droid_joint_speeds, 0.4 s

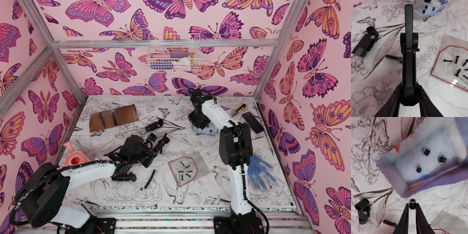R joints 18 127 112 -63 2 63, 462 -164 79, 19 3 -98, -70 -70 -16, 10. L joints -37 86 40 2 3 4, 305 60 79, 54 -49 -69, -67 -74 0, 30. Camera -116 -51 884, 62 0 -78, 0 -100 -1

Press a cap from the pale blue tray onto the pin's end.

[0.02, -0.22, -0.29, 0.05, -0.33, -0.63, 1.00, -0.01, 0.00, 0.00, 0.00, -0.02, -0.02, 1.00]
